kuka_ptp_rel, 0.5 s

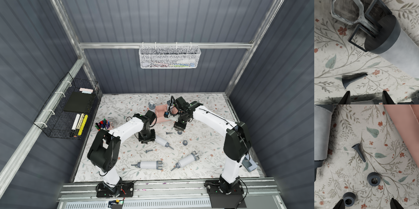R joints 34 108 91 -59 -4 -36, 338 -68 128, 17 20 -97, 93 -36 9, 57. L joints -31 100 69 -56 10 -37, 255 113 74, -5 -19 -98, 10 -98 19, 38. Camera -127 74 900, 64 -1 -77, -2 -100 0

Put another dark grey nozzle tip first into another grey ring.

R: PTP_REL {A1 -0.07, A2 6.60, A3 6.78, A4 -5.00, A5 2.93, A6 -1.54}
R: GRIP(56.5)
L: PTP_REL {A1 0.53, A2 -6.65, A3 -8.28, A4 5.07, A5 0.23, A6 20.14}
L: GRIP(37.9)
